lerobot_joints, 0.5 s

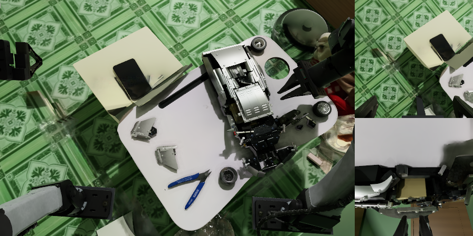R joints -10 121 91 -85 -33 52, 320 -264 89, -24 60 -76, -93 -36 1, 16. L joints 14 77 98 -84 7 12, 274 345 310, 45 -1 -89, 0 -100 1, 93. Camera 52 0 746, 27 4 -96, 6 -100 -2
{"right_j1.pos": -10.5, "right_j2.pos": 120.6, "right_j3.pos": 91.0, "right_j4.pos": -84.7, "right_j5.pos": -33.4, "right_j6.pos": 51.6, "right_grip.pos": 17, "left_j1.pos": 13.9, "left_j2.pos": 77.4, "left_j3.pos": 98.0, "left_j4.pos": -84.4, "left_j5.pos": 7.0, "left_j6.pos": 12.1, "left_grip.pos": 100}

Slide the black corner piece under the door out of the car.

{"right_j1.pos": -7.4, "right_j2.pos": 127.4, "right_j3.pos": 92.5, "right_j4.pos": -86.1, "right_j5.pos": -36.2, "right_j6.pos": 49.4, "right_grip.pos": 10, "left_j1.pos": 13.9, "left_j2.pos": 77.4, "left_j3.pos": 98.0, "left_j4.pos": -84.4, "left_j5.pos": 7.0, "left_j6.pos": 12.1, "left_grip.pos": 100}
